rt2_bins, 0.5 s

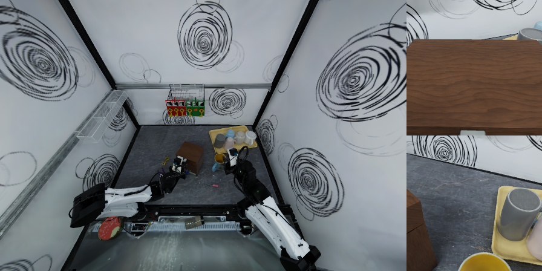R 241 -198 260, 88 36 -31, 38 -93 0, 30. L 249 52 190, 91 -38 -17, -39 -92 -1, 16. Camera -121 -57 892, 64 -1 -77, -1 -100 1

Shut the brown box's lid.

0 128 128 128 128 128 128 175 128 128 128 129 128 128 158
